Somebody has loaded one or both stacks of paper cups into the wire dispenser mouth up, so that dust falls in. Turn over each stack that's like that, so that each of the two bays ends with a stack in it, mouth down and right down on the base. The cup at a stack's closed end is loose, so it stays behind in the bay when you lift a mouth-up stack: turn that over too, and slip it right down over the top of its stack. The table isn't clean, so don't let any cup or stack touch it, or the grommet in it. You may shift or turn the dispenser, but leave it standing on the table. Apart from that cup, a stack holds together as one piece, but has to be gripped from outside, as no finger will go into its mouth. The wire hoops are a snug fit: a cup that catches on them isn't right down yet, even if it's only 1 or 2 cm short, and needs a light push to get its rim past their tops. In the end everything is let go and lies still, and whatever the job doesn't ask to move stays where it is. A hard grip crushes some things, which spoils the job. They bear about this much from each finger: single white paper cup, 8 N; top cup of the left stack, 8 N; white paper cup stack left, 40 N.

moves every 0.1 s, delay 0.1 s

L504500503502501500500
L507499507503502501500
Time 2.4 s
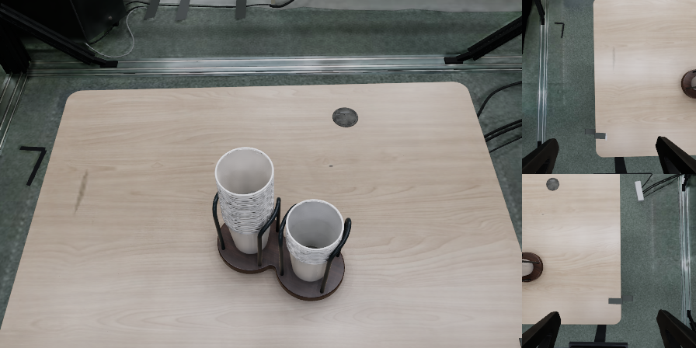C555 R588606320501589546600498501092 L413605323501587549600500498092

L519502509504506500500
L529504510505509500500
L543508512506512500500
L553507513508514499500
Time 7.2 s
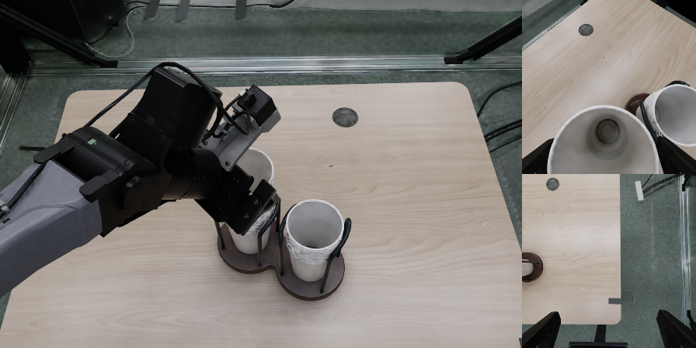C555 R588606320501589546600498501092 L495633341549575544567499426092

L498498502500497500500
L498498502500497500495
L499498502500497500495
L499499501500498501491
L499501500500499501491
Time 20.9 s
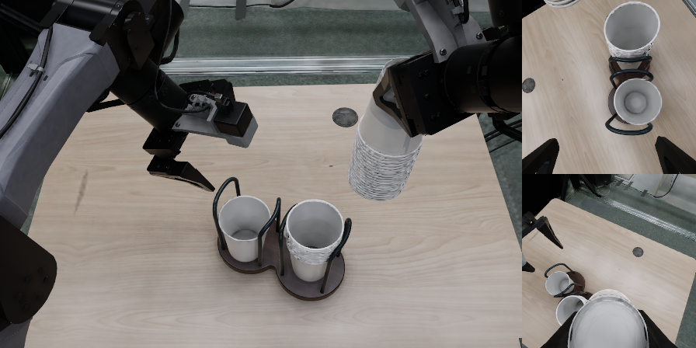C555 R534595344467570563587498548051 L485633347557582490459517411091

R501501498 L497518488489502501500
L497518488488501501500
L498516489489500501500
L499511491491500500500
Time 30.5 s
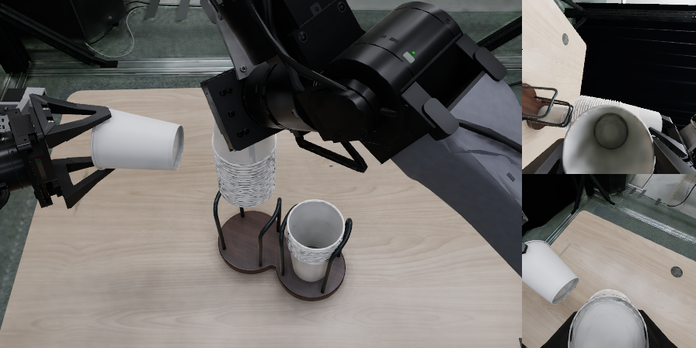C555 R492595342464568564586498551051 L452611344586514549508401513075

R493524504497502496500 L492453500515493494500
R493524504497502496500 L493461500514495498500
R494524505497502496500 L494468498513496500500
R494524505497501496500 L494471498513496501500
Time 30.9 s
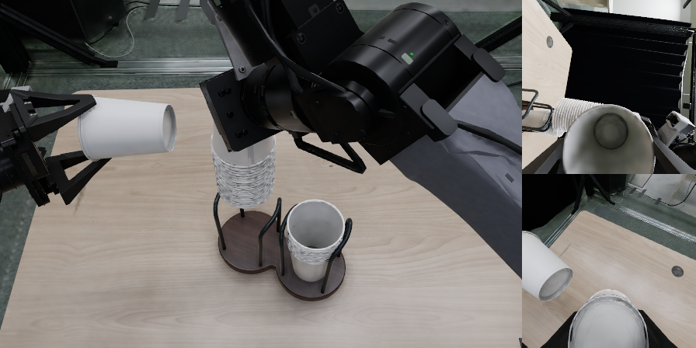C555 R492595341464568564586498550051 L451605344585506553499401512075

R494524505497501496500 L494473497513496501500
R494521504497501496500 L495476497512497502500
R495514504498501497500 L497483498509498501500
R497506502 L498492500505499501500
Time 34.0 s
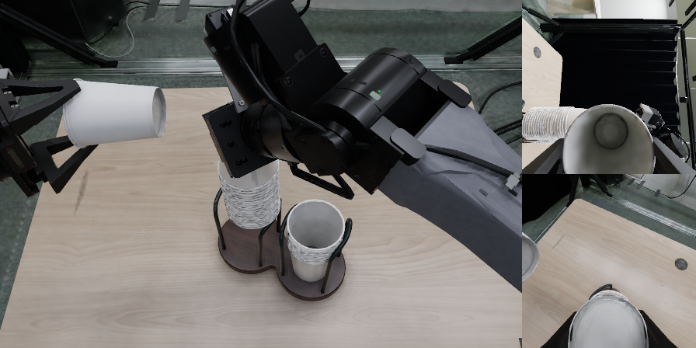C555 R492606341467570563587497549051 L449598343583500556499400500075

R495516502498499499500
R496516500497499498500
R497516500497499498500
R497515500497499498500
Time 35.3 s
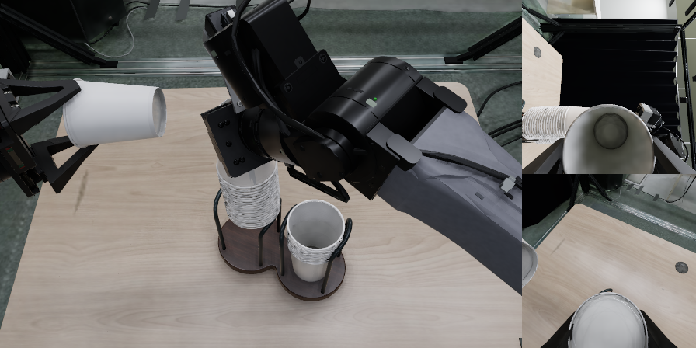C555 R491607342467568565587497548051 L449598343583500556499400501075

R499512499497500497500
R500512498497500497500
R501511497497500498500
R501511497497500498500
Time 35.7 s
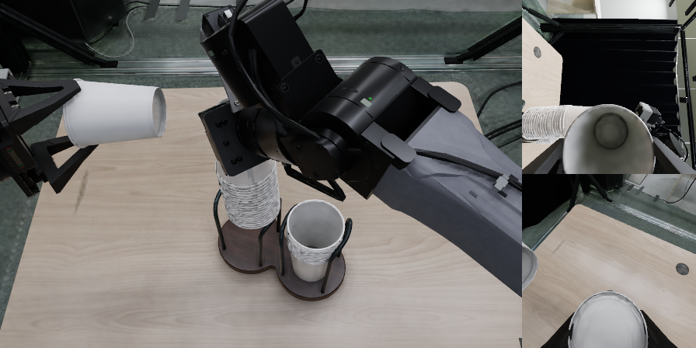C555 R491607343466568565587497549051 L449598343583500556499400501075

R503510496496500496500
R504508495495500495500
R504500494495500495500
R505493494495500496500
R505488494496500497500
R506485493497500498500
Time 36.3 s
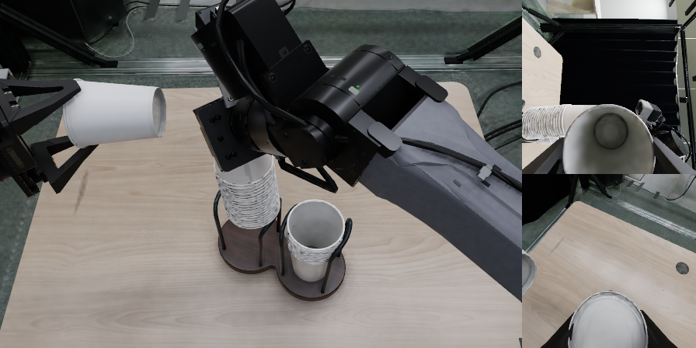C555 R490607344468571563587496549051 L449598343583500556499400501075

R506485493
R504486494
R499485497502500504500
R496484500504500506500
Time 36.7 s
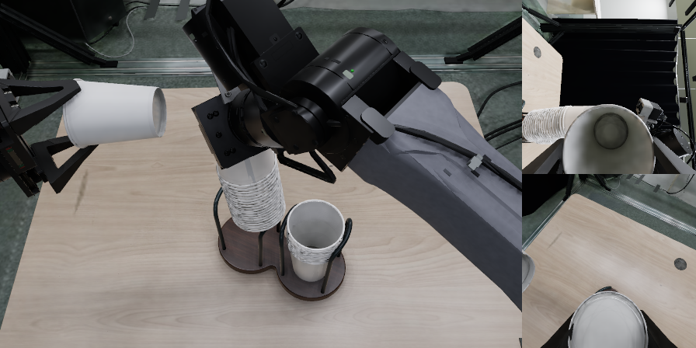C555 R490607344471574561587494549051 L449598343583500556499400501075

R496489500504500507500
R496494500504500507500
R497498498504500506500
R499502496502500505500
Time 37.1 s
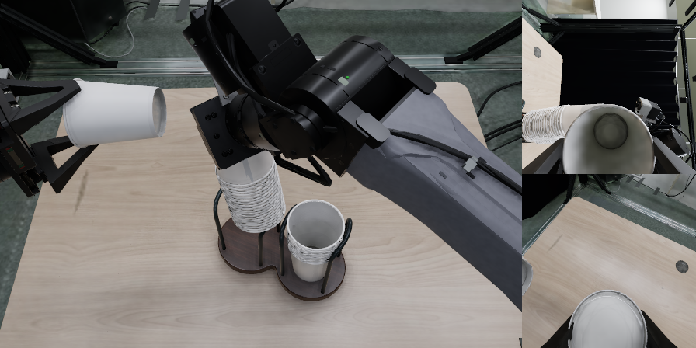C555 R489608345469572563587495549051 L449598343583500556499400501075

R502505494500500502500
R504508492
R505507491497500499500
R506506490497500498500
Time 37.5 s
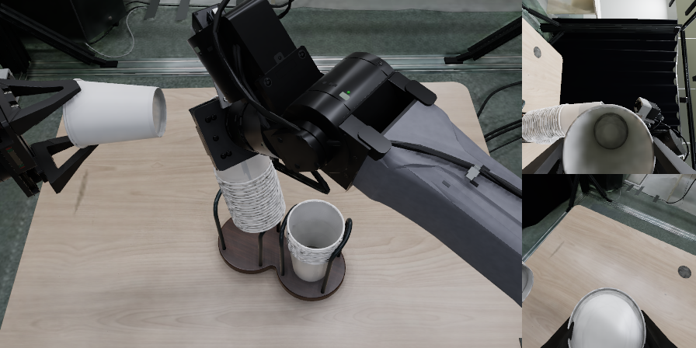C555 R488608346467568565587496548051 L449598343583500556499400501075

R506506490496499498500
R507506490496499498500
R506506489496499498500
R507506490496499498500
R507506490496499498500
R507506489496499498500
R505508490497499499500
R504509492498499500500
R504520492
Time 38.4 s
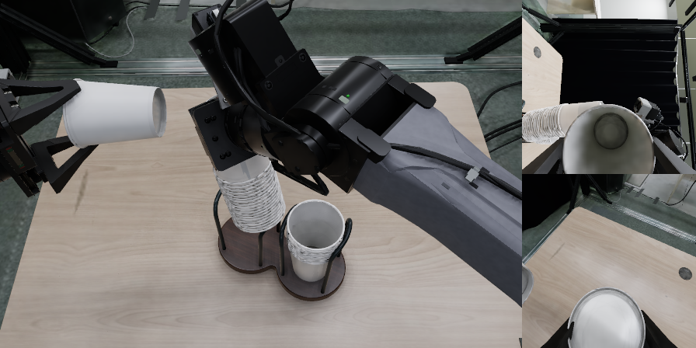C555 R488608346466567566587496548051 L449598343583500556499400501075

R505531491496500499500
R506543490495500497500
R507554489493500495500
R507566488491500493500
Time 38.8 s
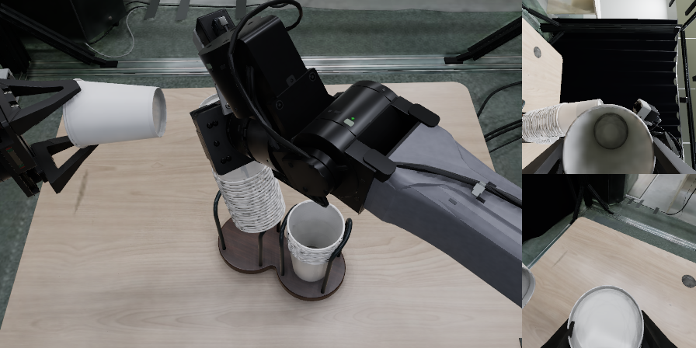C555 R487609347462560571587498548051 L449598343583500556499400501075

R509577487488500491500
R511582484486500489500
R514588481483500487500
R517587479480500484500
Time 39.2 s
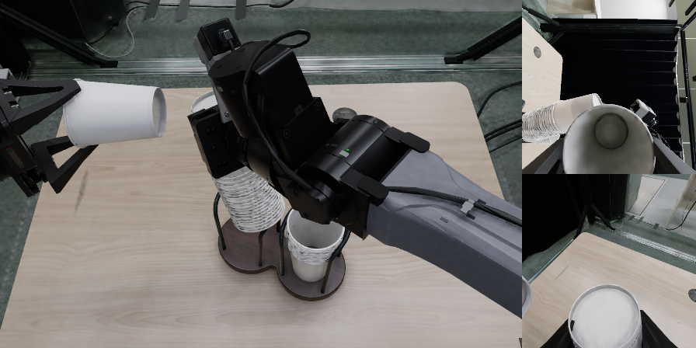C555 R484610350458549576587500549051 L449598343583500556499400501075

R519587476477500483500
R522587473475501480540
R524589471473501479540
R524578475477501480523
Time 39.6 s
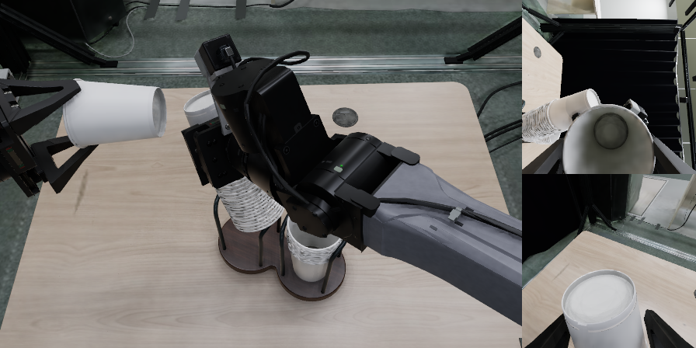C555 R486622348460557572587499549079 L449598343583500556499400501075

R512522487491500494500
R506483493499501501500
R505473494500501503500
R503450493500500505500
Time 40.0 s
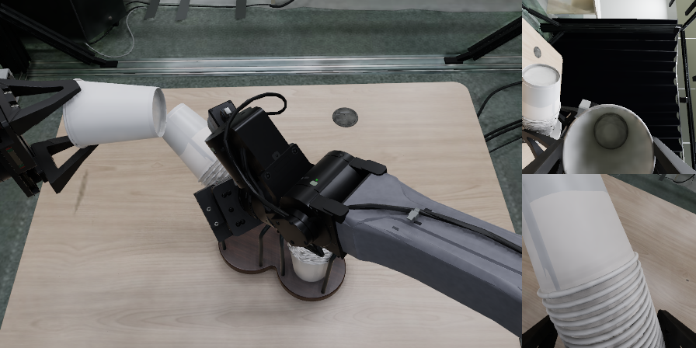C555 R491641342472575560587493549091 L449598343583500556499400501075

R499426494501500509500
R496401496501502518500
R498394496499505524500
R498403495495509536500
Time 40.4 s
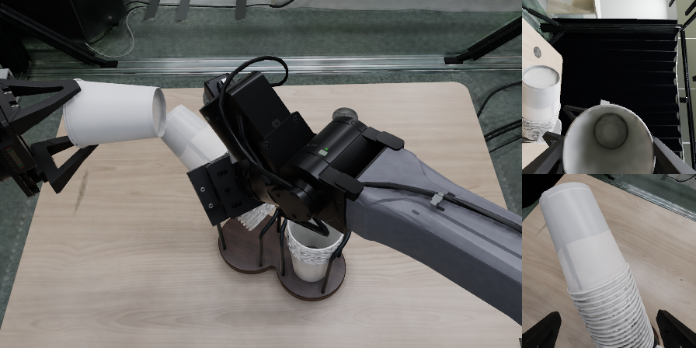C555 R489626342468574558587499549091 L449598343583500556499400501075

R496410495492511547500
R495432492489514555500
R489442491489516561500
R483448489490518566500
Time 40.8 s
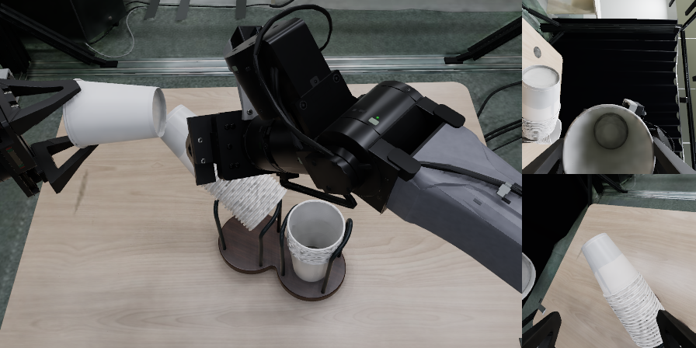C555 R488613340451567556587534535091 L449598343583500556499400501075

R478442493492519569500
R476434496494521572500
R476425495496521574500
R476419492499519570500
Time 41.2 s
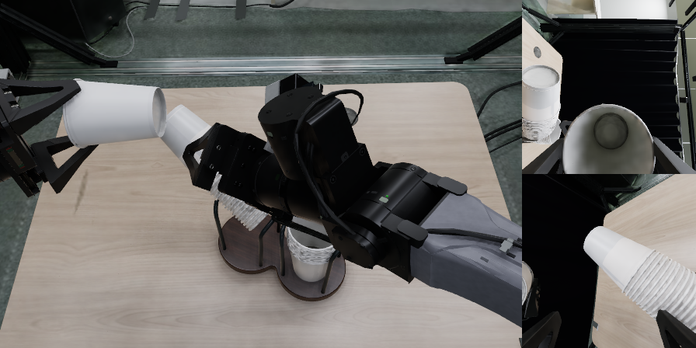C555 R484620336436550559565576507091 L449598343583500556499400501075

R482417492501518565500
R491417497504516554500
R497426499505513543500
R502440502505509530500
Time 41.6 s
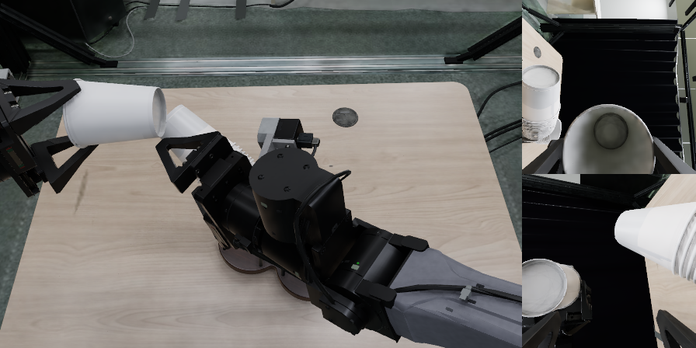C555 R475613332429522567525597495091 L449598343583500556499400501075

R504456501504506520500
R505466501504504514500
R505470500505503511500
R505471500506503510500
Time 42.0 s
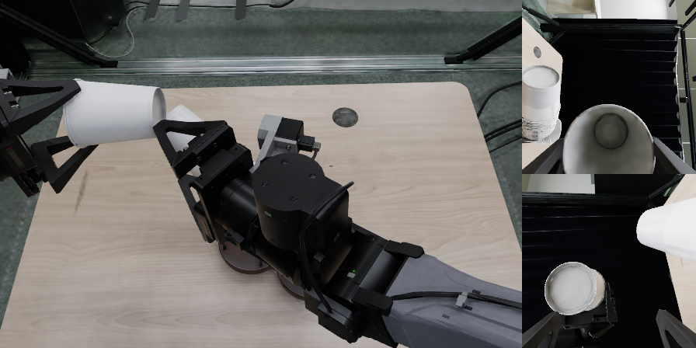C555 R474608333429514569512599493091 L449598343583500556499400501075

R505471500506503509500
R505471500506503509500
R505471500506503509500
R505473500505502508500
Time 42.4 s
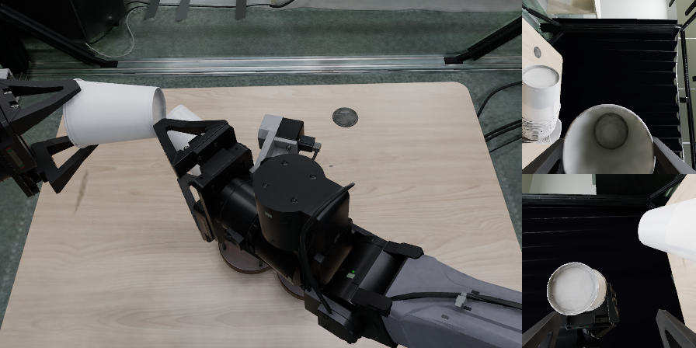C555 R474607333430512570511599494091 L449598343583500556499400501075

R505476499504502507500
R504481499503501505500
R504484498503501504500
R503487498502500503500
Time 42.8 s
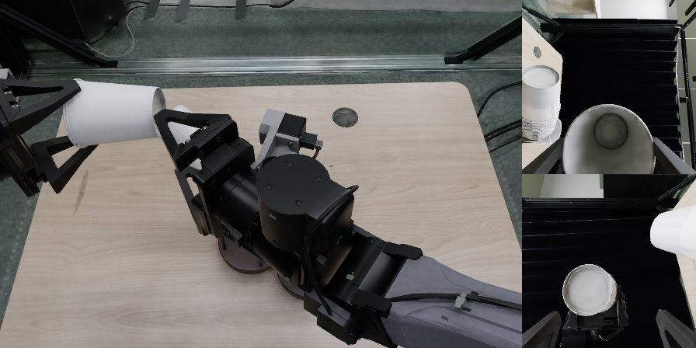C555 R474604333431507572507600497091 L449598343583500556499400501075

R503490498
R502494498
hold
R499502500
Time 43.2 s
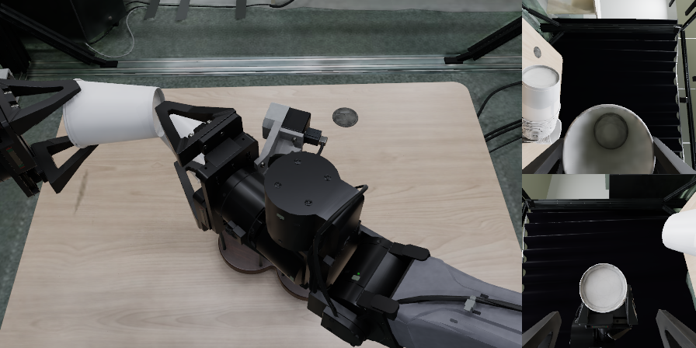C555 R475601333431503572504600499091 L449598343583500556499400501075

R499504500
R499503500
R498504504499502497500
R496504508498505495500
R490502515498506495500
R483499520498506495500
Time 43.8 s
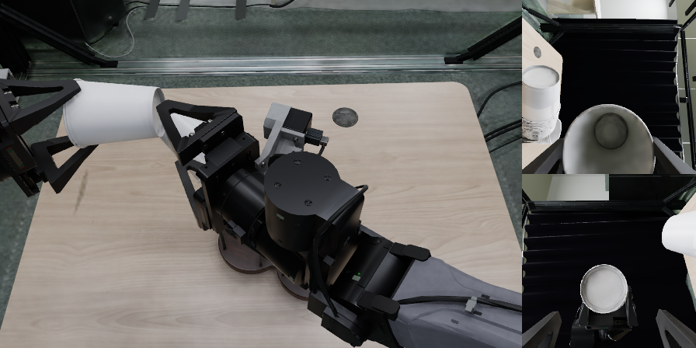C555 R475600333432504573504600499091 L449598343583500556499400501075

R475504523499503495500
R471515522498499493500
R476520519497499493500
R481518517498500494500
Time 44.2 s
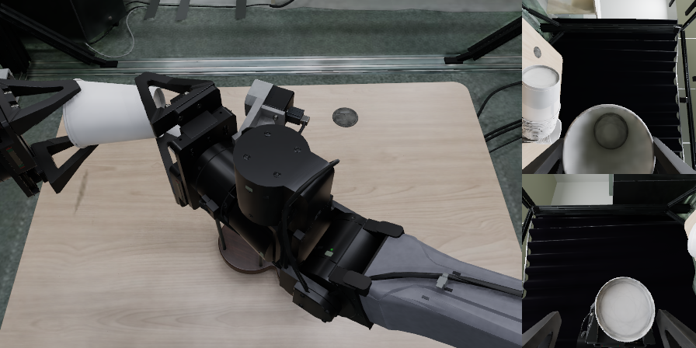C555 R470596338434502575503600499091 L449598343583500556499400501075

R488512513499500495500
R492507511500501497500
R494508509500501497500
R494509508499500496500
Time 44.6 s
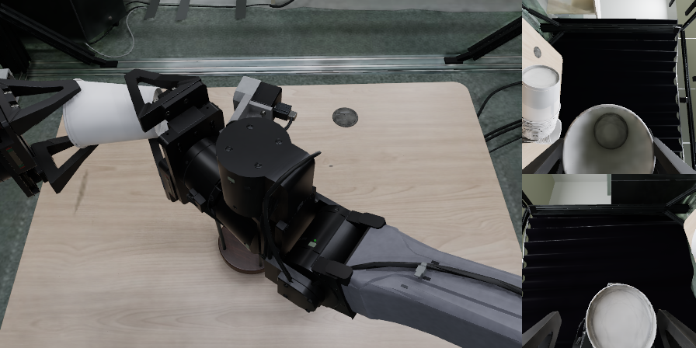C555 R467597340434503575503600499091 L449598343583500556499400501075

R494510508499500496495
R494509508499500496495
R493510508499500496491
R493510508499500496491
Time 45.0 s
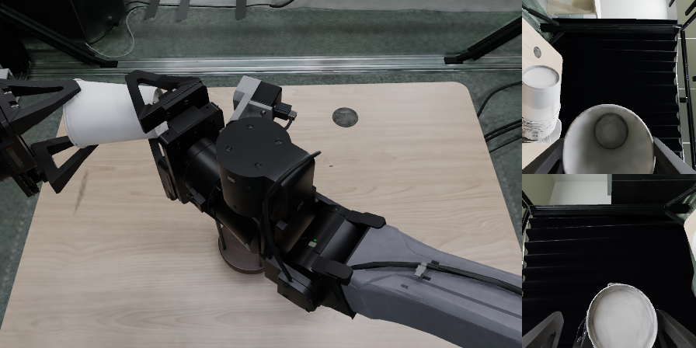C555 R467597340434503575503600499085 L449598343583500556499400501075

R495511506499500496491
R498508504500500497491
R500505503500500498491
R500502503500500499491
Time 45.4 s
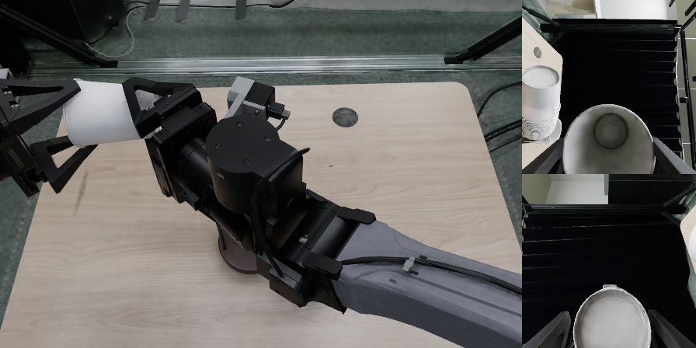C555 R466599341434505575506600498071 L449598343583500556499400501075

R500501502500500499491
R500500501500500500491
R500500500500500500494
hold
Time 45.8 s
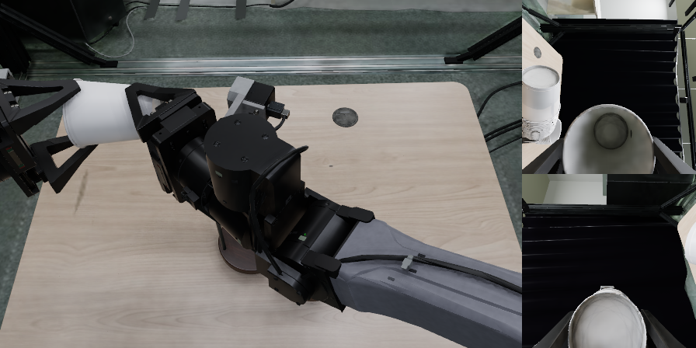C555 R466600342435506575507600498059 L449598343583500556499400501075

hold
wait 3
L500500500500500500517
L500500500500500500517
R501498500 L500500500500500500510
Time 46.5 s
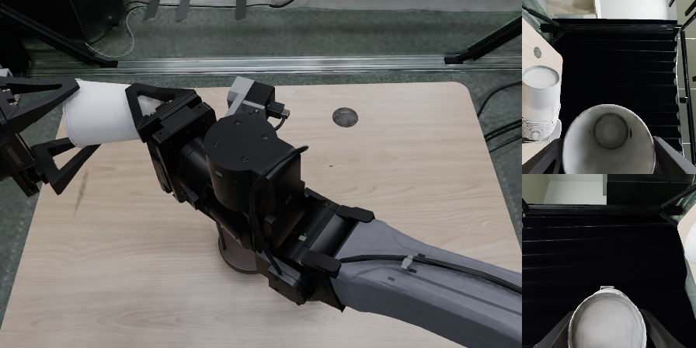C555 R466600342435506575507600498059 L449598343583500556499400501086

R502497499501499501500
R512495498501498502500 L497500497500501500500
R521493497502498503500 L494499494
R540498496501497500500 L489499492
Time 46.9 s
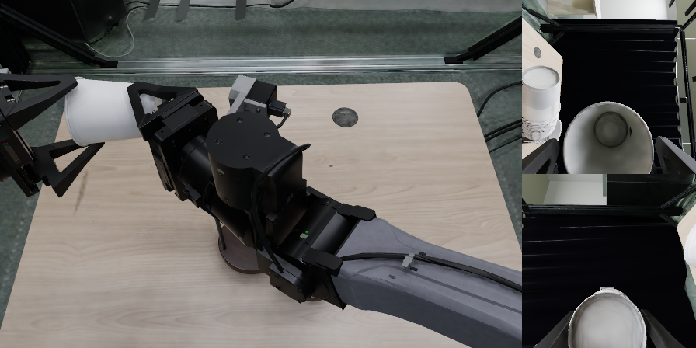C555 R467600343435507575507600497059 L449598343582500557499400501091

R556499492500497497500 L487499490
R570489490504493491500 L492503491499505501500
R575485488508490484500 L498508493498507502500
R575492485513483471500 L507514500500511506500
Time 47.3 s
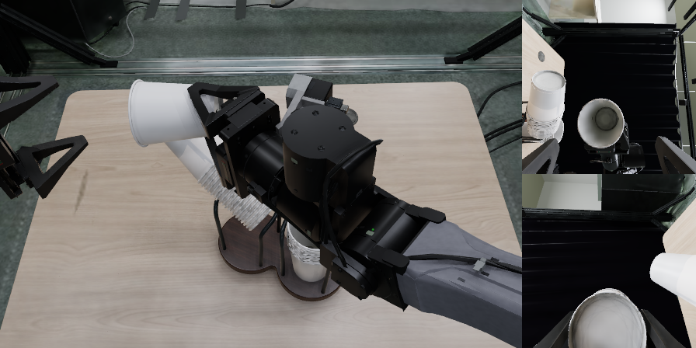C555 R485601344435510576513599498059 L444599343582500557499400501091

R572504482515478458500 L511520508502514509500
R569516478516473447500 L515522515506517513500
R566520475516470441500 L519523516509520515500
R561515473517468440500 L523525516510522517500
